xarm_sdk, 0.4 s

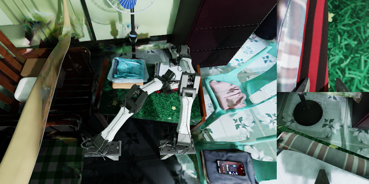R 633 -270 105, 59 17 -79, 26 -97 -1, 0. L 410 -250 47, 16 -53 -83, -99 -2 -17, 39. Camera -139 17 1029, 48 -2 -88, -3 -100 0
right.set_servo_cartesian([633.5, -270.1, 105.2, -179.2, -37.5, 14.7])
right.set_gripper_position(0)
left.set_servo_cartesian([409.9, -250.3, 46.8, -168.6, -31.7, -94.6])
left.set_gripper_position(346)

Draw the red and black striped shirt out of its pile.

right.set_servo_cartesian([632.7, -270.7, 102.3, -179.1, -37.2, 14.1])
left.set_servo_cartesian([408.4, -252.0, 31.5, -168.7, -31.7, -94.8])
left.set_gripper_position(341)
